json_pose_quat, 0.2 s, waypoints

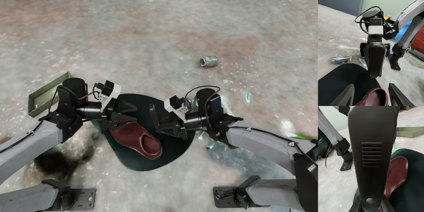R 219 -15 167, -8 97 -25, 96 0 -29, 26. L 243 72 220, -2 -99 -15, -95 -3 30, 53. Camera -4 1 724, 48 -3 -88, -1 -100 2
{"right": {"position": [0.219, -0.015, 0.167], "rotation": [0.510, -0.618, -0.491, -0.342], "gripper": 0.026}, "left": {"position": [0.243, 0.072, 0.220], "rotation": [0.530, 0.609, -0.452, 0.380], "gripper": 0.053}}

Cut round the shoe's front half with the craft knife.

{"right": {"position": [0.223, -0.017, 0.189], "rotation": [0.520, -0.603, -0.467, -0.384], "gripper": 0.000}, "left": {"position": [0.239, 0.060, 0.236], "rotation": [0.558, 0.572, -0.446, 0.403]}}
